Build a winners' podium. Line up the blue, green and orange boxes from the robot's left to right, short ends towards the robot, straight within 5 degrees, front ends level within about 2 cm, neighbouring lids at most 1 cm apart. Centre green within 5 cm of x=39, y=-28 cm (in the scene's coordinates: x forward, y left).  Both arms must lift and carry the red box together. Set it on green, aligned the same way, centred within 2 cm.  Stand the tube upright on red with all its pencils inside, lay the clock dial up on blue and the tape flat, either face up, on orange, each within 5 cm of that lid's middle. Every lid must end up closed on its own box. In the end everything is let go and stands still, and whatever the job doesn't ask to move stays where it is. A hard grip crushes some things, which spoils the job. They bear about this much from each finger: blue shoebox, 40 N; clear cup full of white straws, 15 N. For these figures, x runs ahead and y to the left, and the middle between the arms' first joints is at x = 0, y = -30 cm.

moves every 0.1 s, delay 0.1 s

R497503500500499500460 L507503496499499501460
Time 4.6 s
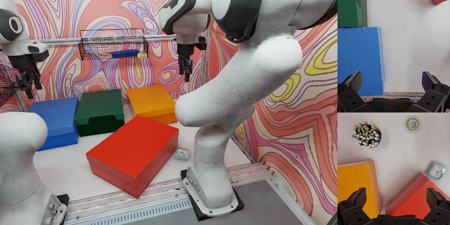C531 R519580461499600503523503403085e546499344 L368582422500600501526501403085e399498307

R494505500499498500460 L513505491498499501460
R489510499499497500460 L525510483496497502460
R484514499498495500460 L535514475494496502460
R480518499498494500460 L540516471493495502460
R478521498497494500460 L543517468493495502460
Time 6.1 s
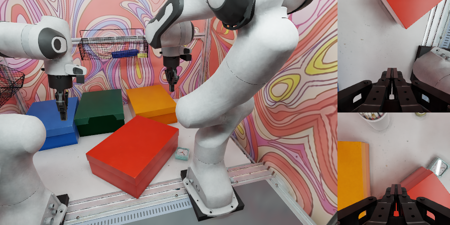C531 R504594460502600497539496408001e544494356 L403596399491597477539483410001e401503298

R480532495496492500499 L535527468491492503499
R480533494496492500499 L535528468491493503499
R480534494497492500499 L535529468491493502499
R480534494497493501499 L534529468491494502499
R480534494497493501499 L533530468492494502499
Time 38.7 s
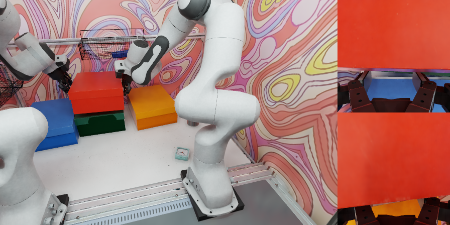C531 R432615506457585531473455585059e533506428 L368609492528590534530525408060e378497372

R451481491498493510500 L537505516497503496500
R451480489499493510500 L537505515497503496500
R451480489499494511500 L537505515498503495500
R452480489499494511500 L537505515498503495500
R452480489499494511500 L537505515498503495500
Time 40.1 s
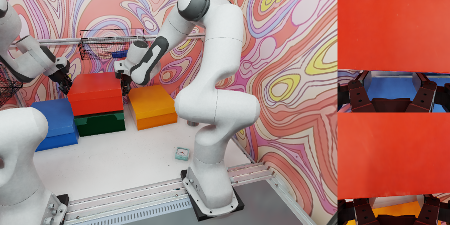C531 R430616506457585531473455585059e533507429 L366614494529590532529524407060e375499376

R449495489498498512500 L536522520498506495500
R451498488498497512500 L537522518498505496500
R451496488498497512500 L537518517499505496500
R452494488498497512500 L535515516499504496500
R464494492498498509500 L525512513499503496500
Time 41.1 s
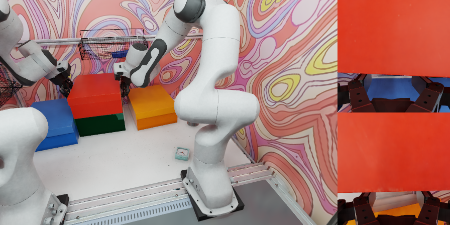C531 R430618507457585531475455586057e530508430 L365618495530590532527524407057e373502380

R526501488490513500460 L481503505498509508460
R531499479486517501460 L482500504496513511460
R534496472484520501464 L485498504494516512464
R535495467483521501473 L488496503493517513474
R536496466482521501482 L488495503492516514484
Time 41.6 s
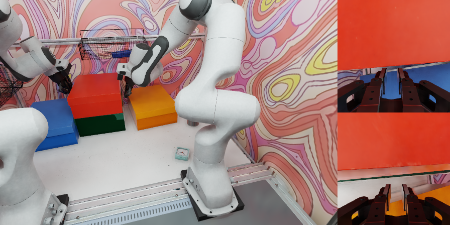C531 R437620501460588525489468594013e535506427 L362616496524593527512525404012e373502380

R536496465482521501492 L487495502492516514493
R535497466482521501500 L487495501492516514500
R534498466482521501500 L485495501492516514500
R533498467482521502500 L484495500492516515500
R532498467483522502499 L484495500492516515499
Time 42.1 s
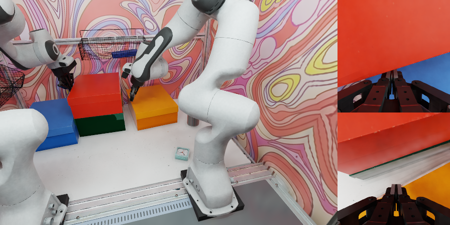C531 R448621487463592512513492599001e543501419 L362612497513598517487519403001e375502381

R531497468483522502499 L484495500492516515499
R528497468483521502499 L483495500492516515499
R518495469484521502499 L480498502493516515499
R507493468486520503499 L477500503493516514499
R489489467488519503499 L474504505493516512499
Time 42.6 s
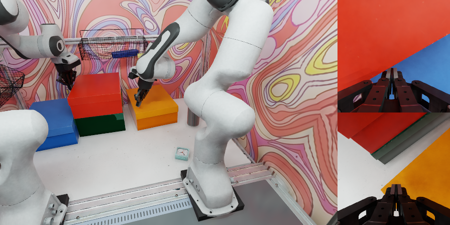C531 R458622474465594501537513592001e551498411 L361608497499600510465509407001e377502382

R476487466490518503499 L471508506494515511499
R478487477493514502499 L473510507495511508499
R473487482496512501499 L473514508495509507499
R471487486498512500499 L472517509496509506499
R465487485499512500499 L471518510496509506499
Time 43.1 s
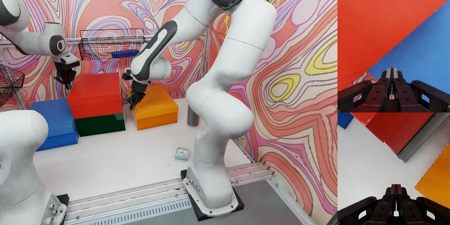C531 R451620461464593497552523582001e549496408 L357608498491599508451502413001e377503383

R459487484500512499499 L470518511496509506499
R455487485502512499499 L470518512497509506499
R454486488502512499499 L470518513497509506499
R464487495503510499499 L473516512497507505499
R463487496503510499499 L473517512498507505499
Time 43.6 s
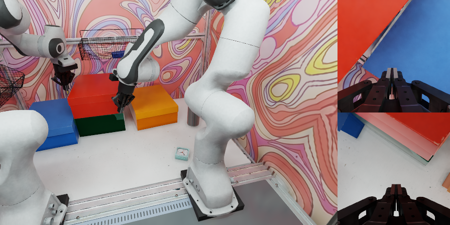C531 R438618451466594499561523575001e540494404 L352611500487599507443498418001e375505386

R461486495502511500499 L472517512498508505499
R455484492502512500499 L470518513498509505499
R463486495502509500499 L472516512499507504499
R461486494502509500499 L471517513499507504499
R460487492502510499499 L470518513499508505499
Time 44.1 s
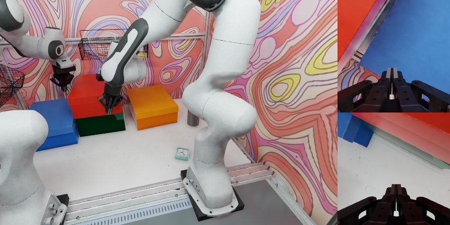C531 R426616445467595502569522569001e529493398 L348613502485599506437495423001e374507389

R455486489502511499499 L469519513499509505499
R463488493502509499499 L472517512499507505499
R461490493501510499499 L472518512499507505499
R459492493500511499499 L471517513498509506499
R453492491499512499499 L470518514498510506499
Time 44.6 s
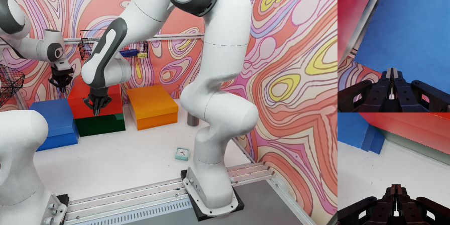C531 R414613438468595505576522561001e518493388 L344616504482598507431493428001e372509391

R462494495501507499499 L473516513498508505499
R460498496500508499499 L473517513498508506499
R458502497498510500499 L473517514498510507499
R453504496496512501499 L472517515498511508499
R448508497494513502499 L473517516497513509499
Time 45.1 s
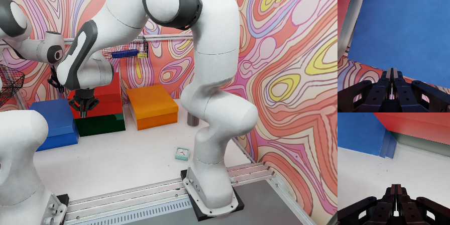C531 R401613433469595506582524552001e505497375 L340618507478597508424488436001e371512393

R445512497493514503499 L473517516497514509499
R444515498493515504499 L475517517497514510499
R456512501495511503499 L478516514497511508499
R458513501494510503499 L479515514497510508499
R459511501493510504499 L479514514497510509499
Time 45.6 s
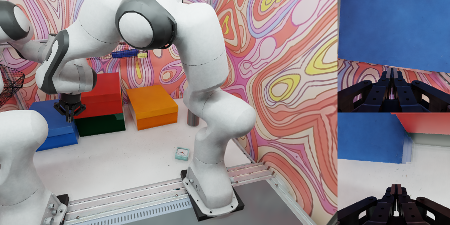C531 R386618430467594505588529537001e491505369 L337620510473596509417481448001e370515396

R459510501493510504499 L479513513497510509499
R462508501493509504499 L479513512497509508499
R465507501494508504499 L480513511498508507499
R471504501495506504499 L480513510498506506499
R474503501496505503499 L481512509498505506499
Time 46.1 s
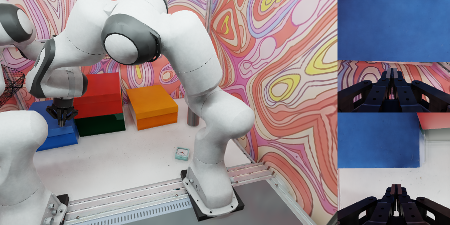C531 R377622429464593502590534527001e483511368 L335621513468594509414475457001e370516398

R477501501496505503499 L481512509498505506499
R478501501495504503499 L482512508498505506499
R479501501495504503499 L482512508498505505499
R479501501495504503499 L482512508499504505499
R479500501496504504499 L481511508499504505499
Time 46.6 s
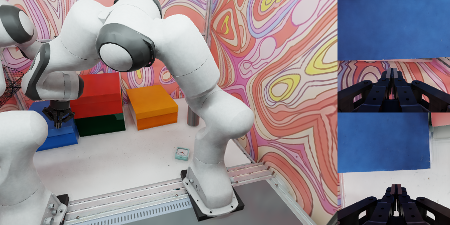C531 R373624428463593502591535522001e480515367 L335621514466593510412472461001e370517399

R481499501496503503499 L482511507499503505499
R484498501497502503499 L483511506499503505499
R486497502497502503499 L483511506499502504499
R488497502497502503499 L483511506499502504499
R489496502497502502499 L486510505499502503499
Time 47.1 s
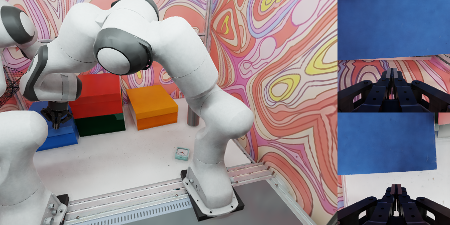C531 R371625428463593501591536520001e479516367 L333622514464593510412470463001e370518400

R489496502497501502499 L491508504
R490497501498501502499 L496504503
R493498501 L499500502
R497500500 L501497501
L501496499
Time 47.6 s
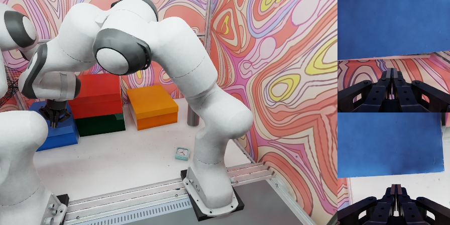C531 R368624428461592500590539518001e478517369 L330625516462592510412468464001e369521402

L501497498
L500499497
L500499496
L500499496
L500499496
L500499496
L500499496
L501499496
L501499496
L501499496
L501499497
L501499497
L500499498
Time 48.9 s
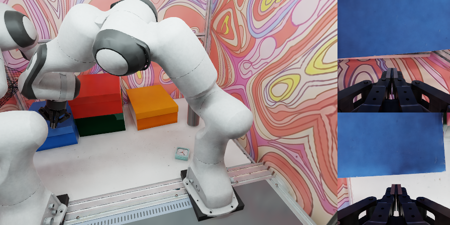C531 R368625428461592500590539518001e477517369 L330624516462592510412468464001e369521402

hold
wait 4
R500503500 L500504500
R500506500 L500508500
R499515500 L500516501
R499524500 L499524503
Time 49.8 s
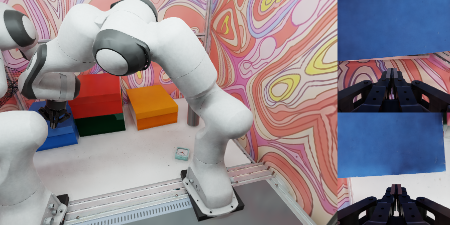C531 R368625428461592500590539517001e477517368 L330625515462592510412467465001e370520401

R498531500 L498529504
R497534502 L498533507
R495526507 L499528506
R492517511 L501521505503499500499
R489507514 L502513501
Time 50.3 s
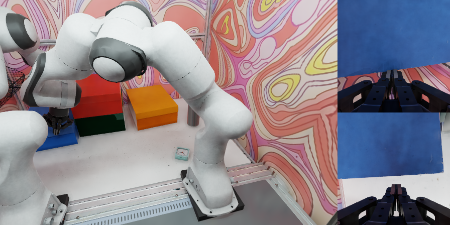C531 R369633427462592499591538517001e475521368 L330632513462592507412467466001e369522403

R488501515502500502499 L503508497502499500499
R488499515503500502499 L503508492500498500499
R489499514503500502499 L503508487499498500499
R488498515504501503499 L504508481497497500499
R487496518504501503499 L505509476496497500499
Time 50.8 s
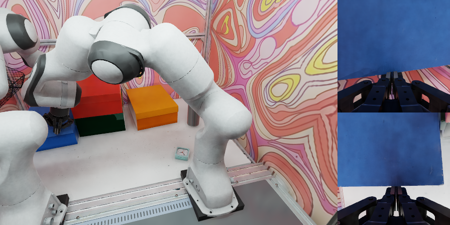C531 R368634430461592500591538517001e473522369 L330634512462592508412467465001e369522403

R486495515503501503499 L506509469495495500499
R485494512501502504499 L506509462494494499499
R483494503497502504499 L507508453493493499499
R482494496493502504499 L508508446492492498499
R481494490491502504499 L509507440491490498499
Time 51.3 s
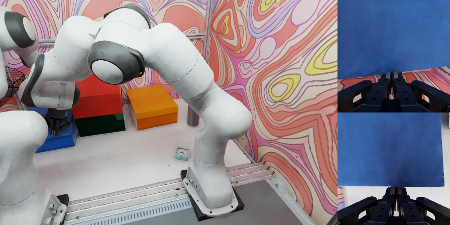C531 R366634425461592496590540516001e473522369 L329633508462592506413466464001e369520401

R481494487489503504499 L510506437491489498499
R482493486488503504499 L511506435491489497499
R483493486488504504499 L512506435491489497499
R483493487488504504499 L512506435492489496499
R484494490489504503499 L512505437492489497499
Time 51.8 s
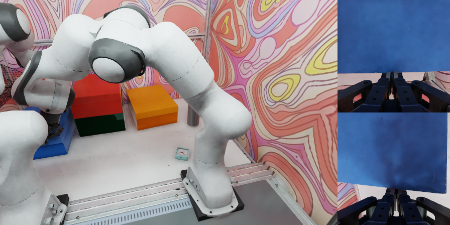C531 R362634410459589479590543510001e474522369 L329634495462593498415465460001e370515396

R486494500492504503499 L511505446493491497499
R487495505494505503499 L511505450493491497499
R487495508495505503499e495506504 L511506453493492497499
R488495510495505502499e495506503 L511507455493492497499
R488495512497505502499 L510507457493492497499
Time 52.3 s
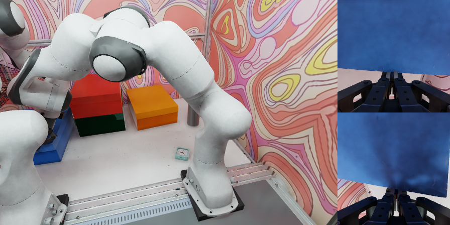C531 R360634399458585467589545504001e474521369 L330633485464593494417465457001e371510391

R488496518500504502499 L510506462494493498499
R488497521501505502499 L509505464494493498499
R488497522501505502499 L509505465494493498499
R488497522501505502499 L509505465494493498499
R487498521500505502499 L508505465494493498499
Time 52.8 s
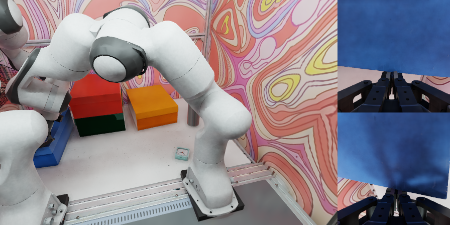C531 R360633394458583462589546501001e474521368 L331633481465593492418465456001e371509389

R487498521500505502499 L508506465494493498499
R487498524501505502499 L508506467494493498499
R488498527502505502499e493509502 L508505470495494498499
R488499529503505502499e493509502 L508505472495494498499
R488499531504505502499 L508505473495494498499
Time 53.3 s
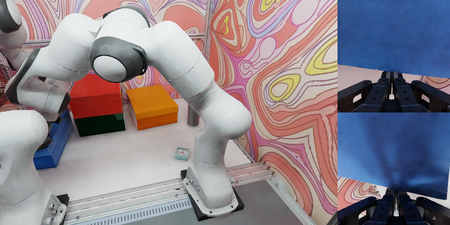C531 R360633391458581459589546499001e474521368 L331633478465593490418464455001e371508388

R489500532505504501499 L508505474495494498499
R489500532505504501499 L508506475495494498499
R489501532505504501499 L508506475495494498499
R489501533505504501499 L508506475495495498499
R490501529505504501499 L508505478495495498499
R491501526504504501499 L507504480496495498499
R493502518503503501499 L506503487497496499499
R495503510502502500499 L504502493498497499499
R498502502501501500499 L503499499499498499499
R500500494500500500499 L502496505500499500499
R502489488 L502484508
